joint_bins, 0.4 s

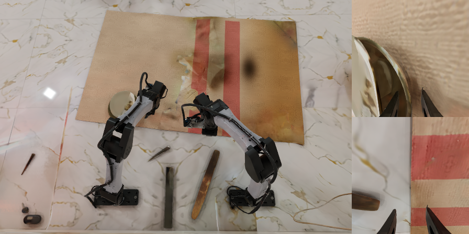R joints 33 109 86 -67 1 -51, 297 -117 83, -1 0 -100, 99 -11 -1, 38. L joints -23 128 95 -55 -31 -13, 431 218 33, 25 46 -86, -8 -87 -49, 28. Camera -8 6 1112, 34 3 -94, 0 -100 -3

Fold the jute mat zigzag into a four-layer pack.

128 128 128 128 128 128 105 128 129 129 126 130 127 0
